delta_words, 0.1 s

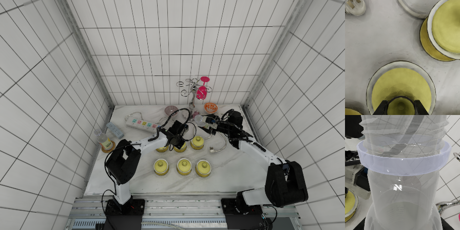R 162 647 485, -81 26 52, 35 -50 79, 62. L 37 803 444, 31 88 37, 76 0 -65, 28. Camera 896, -1 77 64, 100 1 0

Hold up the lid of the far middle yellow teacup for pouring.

R left 3 down 4 near 3 tipnear 1 close 2 L down 6 tipleft 1 close 6
